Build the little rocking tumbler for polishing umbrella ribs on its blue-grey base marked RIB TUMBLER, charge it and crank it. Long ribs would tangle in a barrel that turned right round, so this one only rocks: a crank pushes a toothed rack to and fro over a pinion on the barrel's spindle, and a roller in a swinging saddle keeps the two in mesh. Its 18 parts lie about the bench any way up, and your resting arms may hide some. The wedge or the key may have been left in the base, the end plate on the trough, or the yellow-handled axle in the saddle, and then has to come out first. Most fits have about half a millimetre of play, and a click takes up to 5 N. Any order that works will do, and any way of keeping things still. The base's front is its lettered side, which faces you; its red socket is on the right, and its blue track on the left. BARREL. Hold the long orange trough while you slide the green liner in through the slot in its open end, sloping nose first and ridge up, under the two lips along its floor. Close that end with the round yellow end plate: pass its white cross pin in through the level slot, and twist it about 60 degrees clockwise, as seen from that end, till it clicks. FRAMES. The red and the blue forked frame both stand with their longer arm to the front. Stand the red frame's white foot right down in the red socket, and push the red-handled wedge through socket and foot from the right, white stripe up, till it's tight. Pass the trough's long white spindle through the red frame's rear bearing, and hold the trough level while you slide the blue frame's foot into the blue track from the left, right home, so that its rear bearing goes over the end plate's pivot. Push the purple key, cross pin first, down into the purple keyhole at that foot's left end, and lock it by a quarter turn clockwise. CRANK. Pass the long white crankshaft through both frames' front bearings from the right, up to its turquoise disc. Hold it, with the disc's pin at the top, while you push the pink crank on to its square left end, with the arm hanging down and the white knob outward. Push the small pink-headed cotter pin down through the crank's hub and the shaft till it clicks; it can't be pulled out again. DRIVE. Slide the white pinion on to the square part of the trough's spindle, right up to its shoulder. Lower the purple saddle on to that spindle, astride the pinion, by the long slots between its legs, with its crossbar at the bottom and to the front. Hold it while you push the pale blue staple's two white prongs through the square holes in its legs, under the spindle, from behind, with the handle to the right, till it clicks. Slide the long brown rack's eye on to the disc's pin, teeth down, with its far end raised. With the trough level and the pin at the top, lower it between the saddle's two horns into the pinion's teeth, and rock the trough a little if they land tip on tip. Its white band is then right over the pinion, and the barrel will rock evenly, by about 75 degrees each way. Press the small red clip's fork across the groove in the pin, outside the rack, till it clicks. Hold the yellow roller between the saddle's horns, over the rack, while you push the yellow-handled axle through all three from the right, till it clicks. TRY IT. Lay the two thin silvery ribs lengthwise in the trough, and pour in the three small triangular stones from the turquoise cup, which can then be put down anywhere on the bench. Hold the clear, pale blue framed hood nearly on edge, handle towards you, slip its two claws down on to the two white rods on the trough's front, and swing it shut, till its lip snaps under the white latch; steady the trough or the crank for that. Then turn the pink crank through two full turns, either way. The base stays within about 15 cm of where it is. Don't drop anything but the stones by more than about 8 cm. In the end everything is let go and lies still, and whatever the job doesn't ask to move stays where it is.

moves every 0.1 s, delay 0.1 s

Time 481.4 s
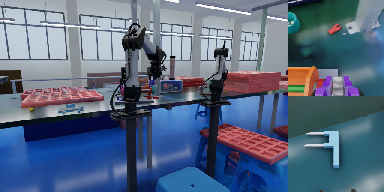C510 R667561683498558582599493508026 L513529588489569572599500514035

L500513500498501499490
L501513501499501499490
L501514501
L501515500
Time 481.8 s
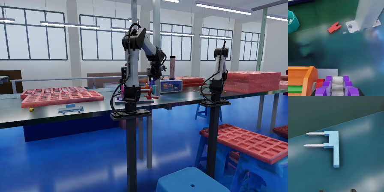C510 R667561683498558582599493508026 L513531588490568572599500514035

L502514500498502499490
L502514500
L501515500
L501514500
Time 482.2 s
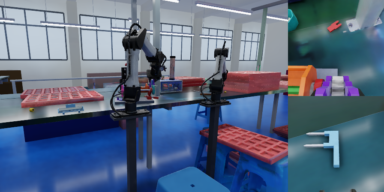C510 R667561683498558582599493508026 L513534588490568572599500514035

L501515499498502499490
L501514498497502499490
L501515497496502500490
L500515495495502500490
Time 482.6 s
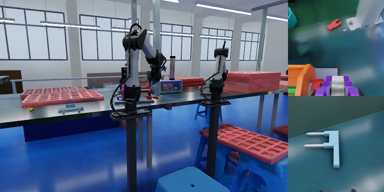C510 R667561683498558582599493508026 L513536588490568573599500514035

L499517494494502501490
L499516494494502500490
L499515494494502500490
L499514494494502500490
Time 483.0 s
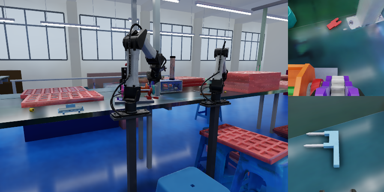C510 R667561683498558582599493508026 L513536588490568572599500514035

L499513494494502500490
L499513494494502500490
L499513494494502500490
L500512494495502501490
L501511493495502500490
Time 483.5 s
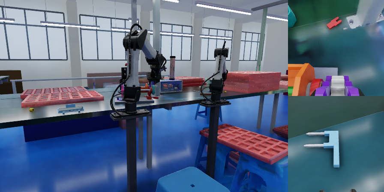C510 R667562683498558582599493508026 L514537588490569572599501514035

L500508494496502500490
L500507495496502500490
L501507494496501501490
L501506494496501501490
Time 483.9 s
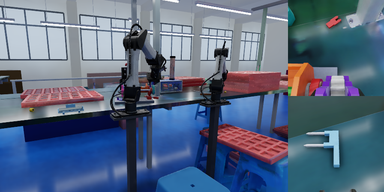C510 R667562683498558582599493508026 L514538588490569572599500514035

L500507495496501501490
R500505510501500500511 L499506495496501501490
R501509519502501500511 L499506495496501501490
R501514527502501500507 L499507495496501501490
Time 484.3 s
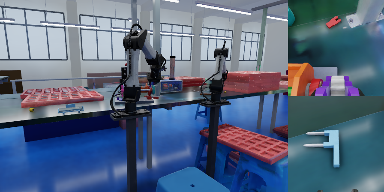C510 R667564683497559581599494508035 L514538588490569572599500514035

R502508532504501499500 L500506495496501501490
R504496529505501499500 L500506495496501501490
R507491526505502498500 L500506495496501501490
R507493523504503499500 L499506495496501501490
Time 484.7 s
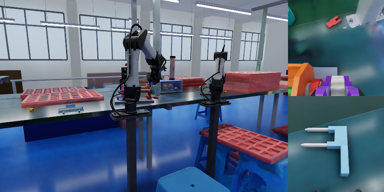C510 R666570689495559581599494511036 L514538588490569572599500514035

R506496521503503499500 L500507495496501501490
R505498518502503500500 L500506495496501501490
R505497516501504500500 L500507494496501501490
R505499515501504500500 L500506495496501501490
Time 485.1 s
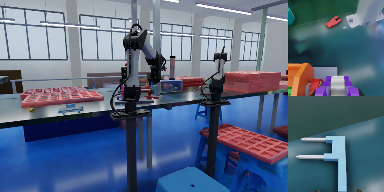C510 R666571693495557582599493511036 L514538588490569572599500514035

R505500514501504500500 L499506495496501501490
R505501513500503500500 L499506495496501501490
R504502512500503500500 L500506495496501501490
R504502511500503500500 L500506495496501501490
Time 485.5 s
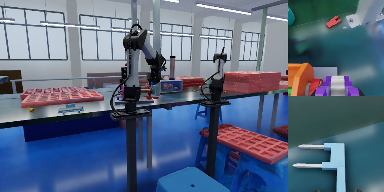C510 R666570696495556583599493511036 L514538588490569572599500514035

R503502509499503500500 L500506495496501501490
R503502507499503500500 L500506495496501501490
R504502506499504500500 L500506495496501501490
R504502505499504500500 L500506495496501501490
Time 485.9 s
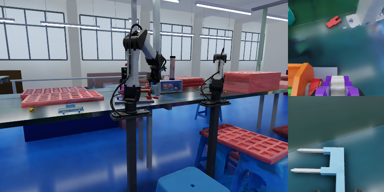C510 R666570696495555583599493511036 L514538588490569572599500514035

R504502505499504500500 L499507495496501501490
R503502504498503500500 L499507495496501501490
R503502502498502501500 L500507495496501501490
R502502500 L500507494496501501490
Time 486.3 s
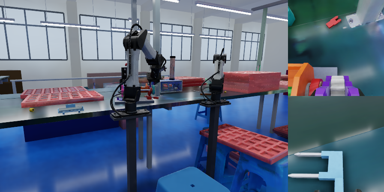C510 R666570698496555583599492510036 L514538588490569572599500514035

R501502498 L500507494496501501490
R500502498 L499506495496501501490
R500502498 L499506495496501501490
R500502498 L500506495496501501490
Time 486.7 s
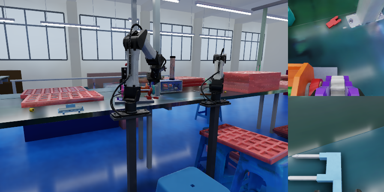C510 R667571698496556583599493509036 L514538588490569572599500514035

R500502498 L500507494496501501490
R500502498 L500507495496501501490
R500502498 L499506495496501501490
R500502498 L499506495496501501490
R500502498 L500506495496501501490
R499502498 L500506494496501501490
R499502498 L500507494496501501490
R499502498 L500506495496501501490
R499502498 L499506495496501501490
R499502498 L499506495496501501490
R499502498 L500506495496501501490
R499502498 L500507494496501501490
R499502498 L500506495496501501490
R500502498 L499507495496501501490
R499502498499500500464 L499506495496501501490
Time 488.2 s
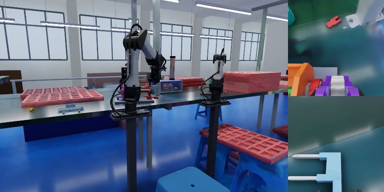C510 R667571698496556583599493509036 L514538588490569572599500514035

R499502498499500500464 L500506495496501501490
R500501499500501499484 L500506495496501501490
R501501499500501499493 L500506495496501501490
R501501499500501499493 L500506495496501501490
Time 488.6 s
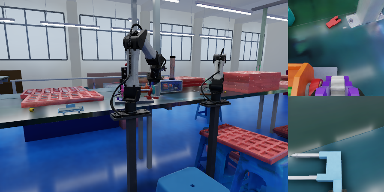C510 R666571698495556583599494510008 L514538588490569572599500514035

R502501499500501499492 L500507495496501501490
R502501499 L500506495496501501490
R502501499 L500506495496501501490
R502501499 L499506495496501501490
R501501499 L499507495496501501490
R502501499 L500506495496501501490
R501501499 L500506494496501501490
R501501499 L500507495496501501490
L499507495496501501490
R501495497499501500492 L500501498499500500490
R501490496497501500492 L500497501501500500490
R500480496497501501492 L501498500
R499469497497500501492 L500498499
R498455499
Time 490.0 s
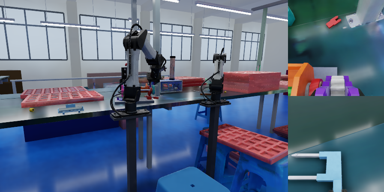C510 R666571696497560580600495508008 L514538588490569572599500514035

R499440502501498500492
R500432506505497499492
R504421506509496498492
R505427511512496497492
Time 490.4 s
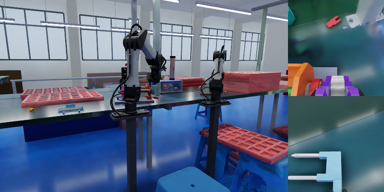C510 R665566692496567574600499507008 L514538588490569572599500514035

R508424506513496496492
R510421503513495496492
R508428504513495497492
R509426498514494497492
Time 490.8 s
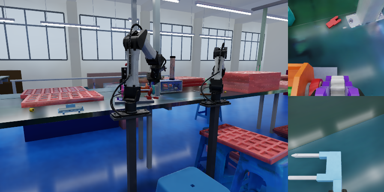C510 R667557688497568573600498506008 L514538588490569572599500514035

R509426493515493497492
R510426485514493497492
R505426479515491496492
R496431475514489496492
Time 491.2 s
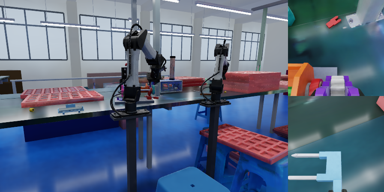C510 R672545683498565576600495506008 L514538588490569572599500514035

R490438476514488496492
R478439484516484494492
R469438491518482493492
R464437496519480492492
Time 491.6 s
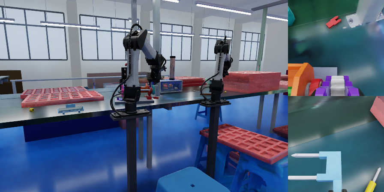C510 R669535674495561579599492512008 L514538588490569572599500514035

R458437500520478491492
R454437502520477490492
R453442504519478491492
R450444505520478491492
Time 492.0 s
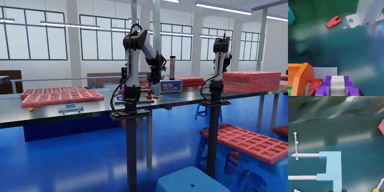C510 R660526672487555582596485525008 L514538588490569572599500514035

R450445504520478491492
R453446503520479491492
R452444503522478491492
R451443502523478491492
